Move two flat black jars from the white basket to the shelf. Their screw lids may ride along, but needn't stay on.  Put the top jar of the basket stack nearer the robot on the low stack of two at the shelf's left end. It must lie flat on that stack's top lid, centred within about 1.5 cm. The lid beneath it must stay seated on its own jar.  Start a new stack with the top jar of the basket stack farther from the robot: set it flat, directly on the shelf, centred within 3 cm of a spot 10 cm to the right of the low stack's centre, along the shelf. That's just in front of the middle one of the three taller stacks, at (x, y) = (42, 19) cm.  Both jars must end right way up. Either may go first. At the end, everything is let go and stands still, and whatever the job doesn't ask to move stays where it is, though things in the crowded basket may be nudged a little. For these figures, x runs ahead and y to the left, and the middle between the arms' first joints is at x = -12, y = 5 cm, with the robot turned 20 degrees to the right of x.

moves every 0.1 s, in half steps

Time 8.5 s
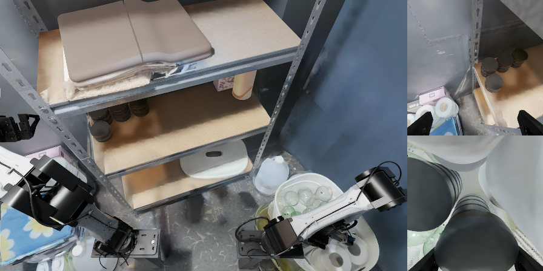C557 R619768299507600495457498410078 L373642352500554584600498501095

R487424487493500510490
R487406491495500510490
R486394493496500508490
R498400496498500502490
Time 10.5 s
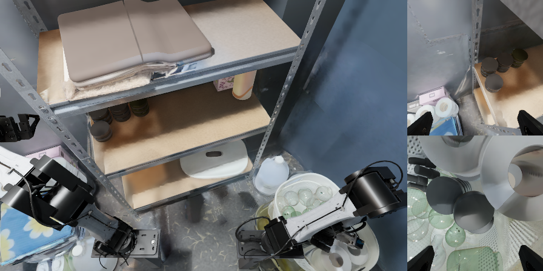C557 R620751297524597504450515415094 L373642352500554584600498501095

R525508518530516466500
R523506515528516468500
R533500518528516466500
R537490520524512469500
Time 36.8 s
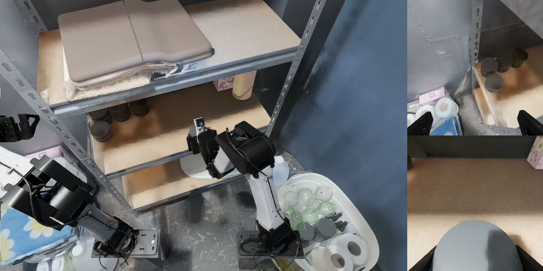C557 R498714391470540587594499533078 L373642352500555584600498501095

R478508501508490506490
R480512501506490506490
R482514499504492504490
R484520497500492504490
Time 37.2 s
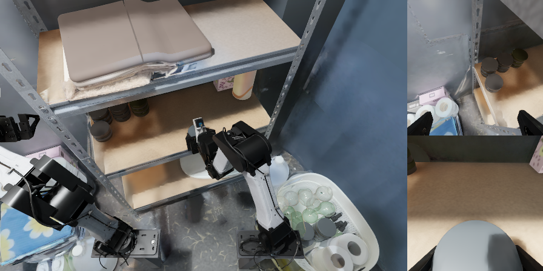C557 R497714392468536588594499535078 L373642352500555584600498501095

R486526495500492502490
R486530495498492502490
R489532491496492502490
R491532489494494500490
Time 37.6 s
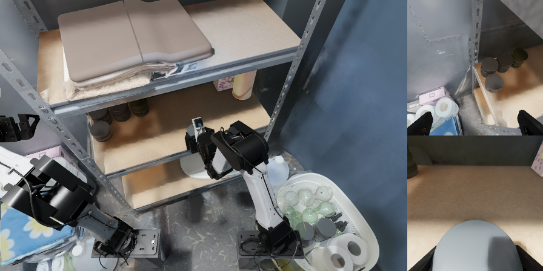C557 R496714393467533588593500536078 L373642352500555584600498501095

R493532488492494500490
R495532486492494500490
R495532486492494500490
R495532486492494500490
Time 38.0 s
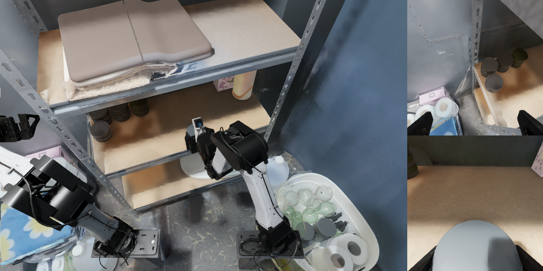C557 R495714394466532588593500536078 L373642352500555584600498501095

R495532486492494498490
R495530486490494497490
R495530486490494497490
R495530486490494497490
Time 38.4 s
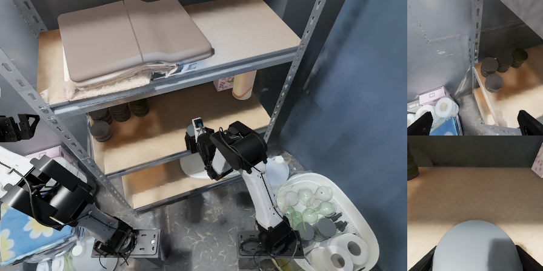C557 R495714394466531589593500536078 L373642352500555584600498501095

R497530486490494497490
R497530486490494497490
R497528486488494497490
R497530486488496495490
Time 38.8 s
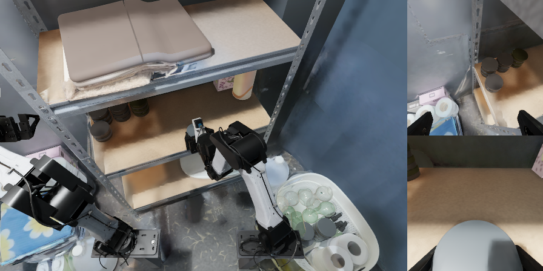C557 R495714394466531589593500536078 L373642352500555584600498501095

R498512492494498498514
R502494498500502502508
R502496498500502500514
R504496498500502498507
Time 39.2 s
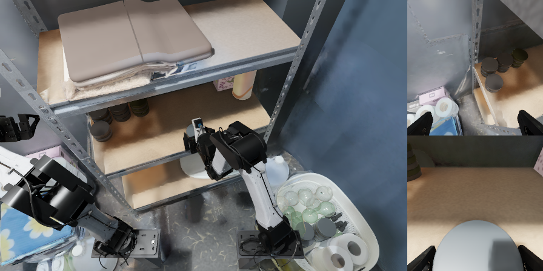C557 R495714393465531588593501537091 L373642352500555584600498501095

R504496498500502498506
R506496498
R506496498
R506496500
R511490485 L501506482498492500500
R518482469 L502514462494486500500
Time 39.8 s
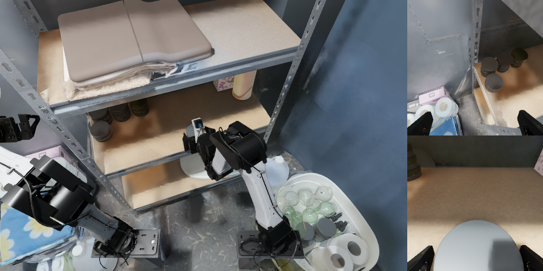C557 R495714393464531588593501537094 L373643351500555584600497502095

R531472448496506498500 L504522436490476501500
R540460436496510498500 L501522420488468503500
R548448437492516498500 L501522412486464503500
R555434447492522496500 L499524412484462503500
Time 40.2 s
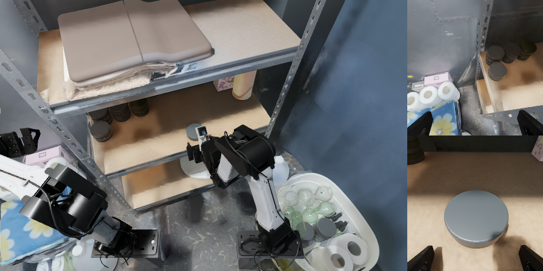C557 R500715381466542584593501537094 L375646339488560579599498516095

R565426456492530498500 L497530414484462501500
R571422460494534500500 L499536412482462499500
R576432463492538500500 L509538414482464497500
R584446463490540499500 L519540417482466495500
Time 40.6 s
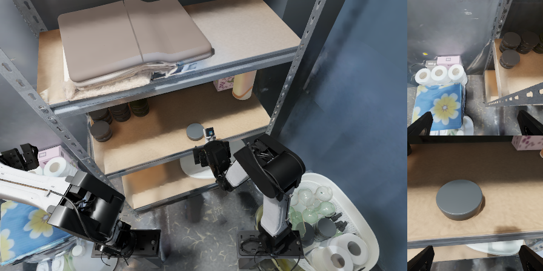C557 R509709372477551583596500526094 L376651325474565571594500534095

R592458467486542499500 L540544428482474493500
R600468470486544499500 L554546439482478493500
R606476476484546499500 L569546456484488493500
R611482481484548499500 L576546467486492493500
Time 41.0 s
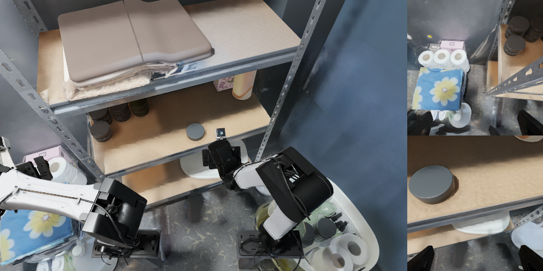C557 R521708366491563577599501511094 L385657317469571564590501543095

R611482483484548499500 L582544477486498493500
R607480484486546501500 L585544485487502491500
R603474486488544503500 L586542495489506491500
R599470490490544503500 L588542501489508491500
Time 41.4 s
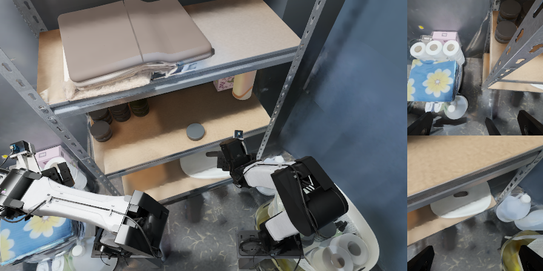C557 R538711360508575565599498490094 L398662315472574561591502540095

R593466494492542506500 L588542505491508491500
R586464497494540508500 L586540507490508493500
R586466497493538510500 L581538511490508493500
R584468497493538512500 L579538515492508494500
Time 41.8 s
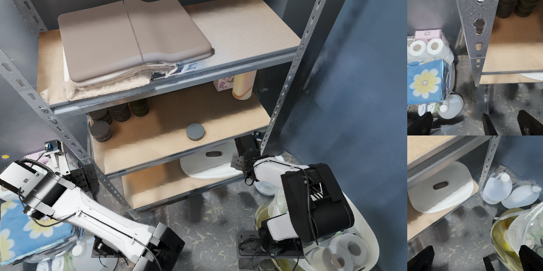C557 R553713356519584551595497469094 L413667319478575563596503529095

R582470495493538512500 L573536520492506494500
R580472495495538512500 L567536524492504494500
R579476493495536512460 L554530531496502498500
R581480493495538510460 L546524537500500500500
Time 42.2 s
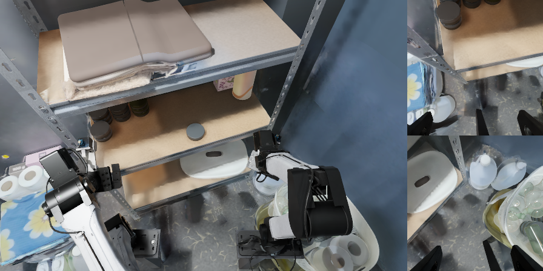C557 R566714350522591536587498451066 L429673324492578562599500513095

R579486491497538510460 L537520546504498502500
R579492489495538510460 L535514554506498504500
R577500485495538510461 L534512562510500505500
R577502487497538510480 L534512566510502505500
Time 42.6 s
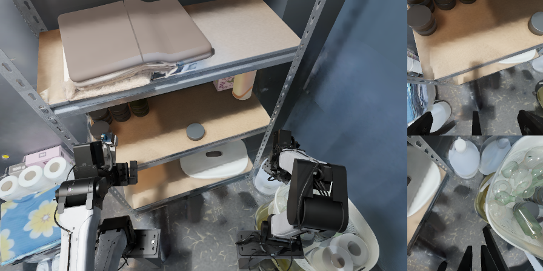C557 R578718344521596521575498433008 L440676331500578562600500500095

R575506486499540510500 L536512570510504503500
R575508484499540510500 L540508573512506503500
R575510484500540508500 L545506577514508503500
R577512485502540508500 L551506577516512501500
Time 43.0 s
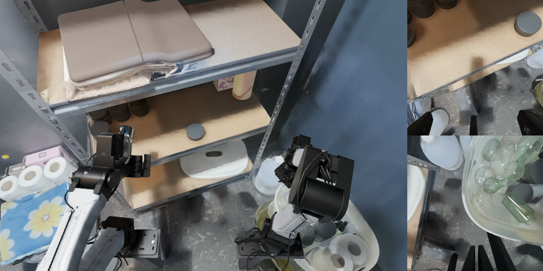C557 R587723337514599508558498418005 L449680340506579562599500490095

R579514485502540508500 L551506577516512501500
R581514483502540508500 L553504577516514501500
R583516485504538506500 L557502578516516499500
R583516483504538506500 L559502578518518499500
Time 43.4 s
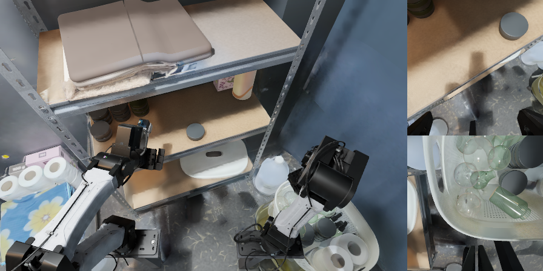C557 R597729330504600500538499407005 L458685349513579560598500479095

R583518479504538508500 L563496578520520497500
R585518479502538508500 L567490580520522497500
R586520477502536508500 L571490582520524497500
R584524475502536508500 L575484585520526495500
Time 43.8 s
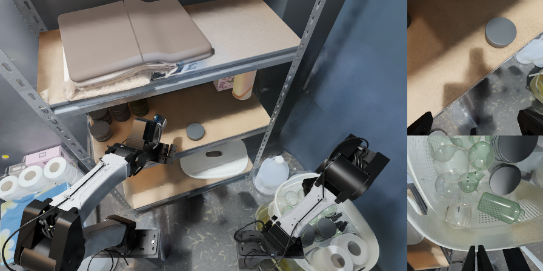C557 R608736324493600499516500401005 L468690358520579559595500468095

R574536474502532506500 L575482587522528495500
R563546478502530504500 L575484585520528493500
R551558487502524500500 L571496582520524495500
R546560497504520496500 L566504576518520495500
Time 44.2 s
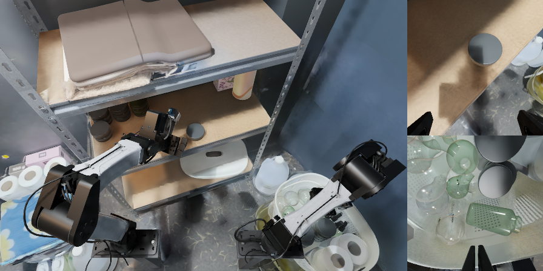C557 R612746318482598498500497400005 L478693368528577558590499457095

R548540507505514488500 L549500559516514495500
R549532511507510484500 L539498554516510495500
R549526513507508482500 L533496552516506495500
R547530511505508482500 L531500550514506497500
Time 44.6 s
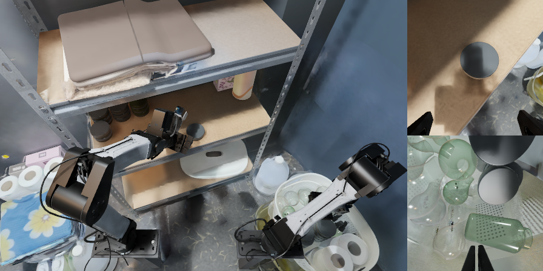C557 R613754318480598499495498400005 L482698374532575558588499453095

R546526509503508484500 L527502544512506497500
R546516509503506484500 L522496535512504499500
R547510511503506482500 L520492533512502499500
R546508509503506482500 L518492531512502499500
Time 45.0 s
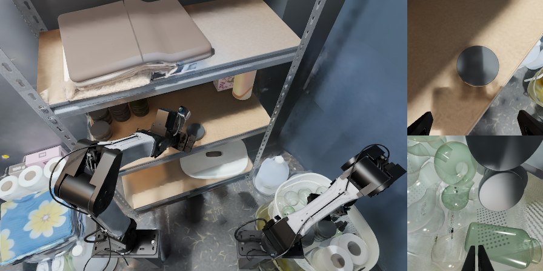C557 R613758318480598500493498400005 L485700377533574558587499451095

R542510507503504484500 L516496531510502499500
R540510506503504486500 L514498531510500499500
R540510506503504486500 L514498531510500499500
R542506507503504484500 L514496529510500499500
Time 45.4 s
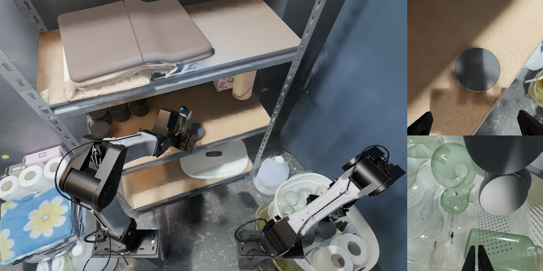C557 R613761318480598500491499400005 L486702378533574558587499451095

R540500506503504484500 L511490525510500499500
R540496506501504484500 L509486523508500498500
R538492506501502486500 L509486521508500498500
R536492504501502486500 L509486519508500498500
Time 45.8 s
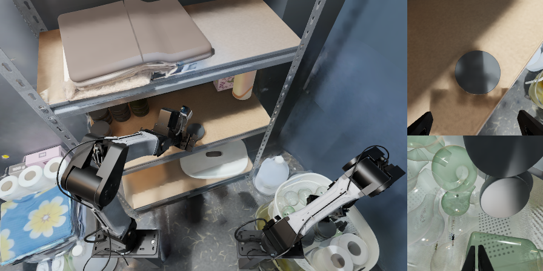C557 R614762318481598501491499400005 L486702379534574559587499451095

R536492504501502486500 L507490516508500500500
R534492504501502486500 L505492514506500500500
R532492504501502488500 L503492510
R526492504501500490500 L500496506
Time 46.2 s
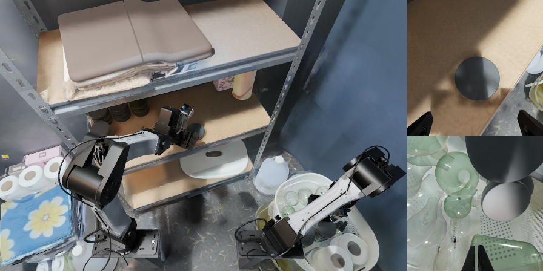C557 R616762319483599502490500401005 L487701381535572560587500451095

R522492501500500492500 L500498502
R514492501500500494500
R510492501
R508492502
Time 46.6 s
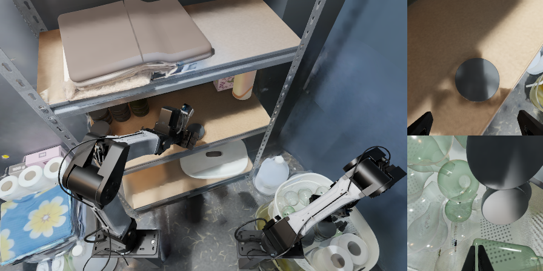C557 R617762319485599502489500401005 L487701381534572561587500450095

R506494502
R502496502
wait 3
R498514502
R498528502
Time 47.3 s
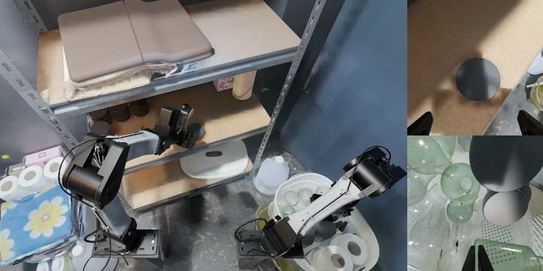C557 R619761319487599503489501401005 L487701381534572561587501451095

R500546504498498502500
R496564504
R488576499496498506500
R482576495496498506500
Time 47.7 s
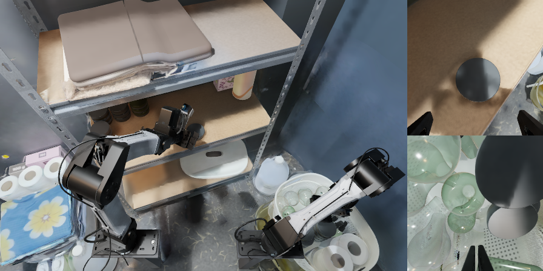C557 R620768320487599503489501401005 L487701381534572561587501451095

R484566495
R486558497
R484552497
R482550495
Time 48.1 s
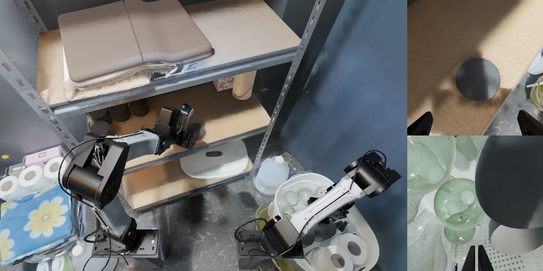C557 R621774320488599503489501401005 L487701381534572561587501451095

R478550495
R476548493
R479540487
R481530479
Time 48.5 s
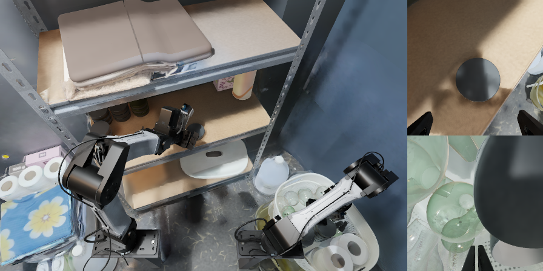C557 R620778320488599503489502401005 L487701381534572561587501451095

R484524473498498506500
R482522471498498506500
R480522465498498506500
R476522464496496508500
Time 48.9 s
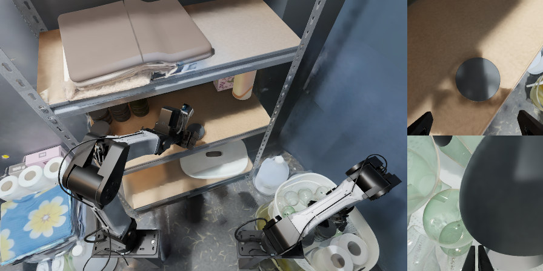C557 R622778318489599504489503401005 L487701381534572561587501451095

R474522464496496508500
R474520464496496508500
R472520470496496508500
R469520476495496510500
